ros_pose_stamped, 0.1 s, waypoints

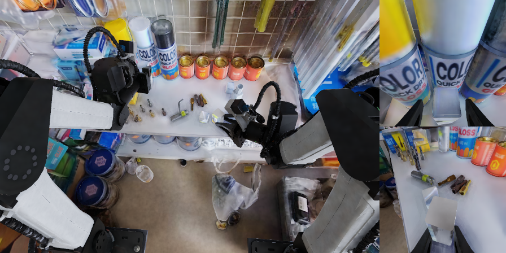R 360 -61 10, 47 82 -33, 87 -49 3, 28. L 494 202 93, 94 -10 -32, -11 -99 -1, 53. Camera 56 0 549, 46 6 -89, 7 -100 -3
right_pose: {position: {x: 0.3596, y: -0.0614, z: 0.0102}, orientation: {x: -0.697, y: -0.421, z: -0.507, w: 0.282}}
right_gripper: {position: 0.0279}
left_pose: {position: {x: 0.4938, y: 0.2021, z: 0.0930}, orientation: {x: 0.811, y: -0.047, z: 0.583, w: 0.027}}
left_gripper: {position: 0.0530}

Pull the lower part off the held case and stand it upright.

right_pose: {position: {x: 0.3594, y: -0.0593, z: 0.0038}, orientation: {x: -0.699, y: -0.420, z: -0.501, w: 0.289}}
right_gripper: {position: 0.0566}
left_pose: {position: {x: 0.4967, y: 0.2020, z: 0.0917}, orientation: {x: 0.813, y: -0.046, z: 0.580, w: 0.025}}
left_gripper: {position: 0.0535}
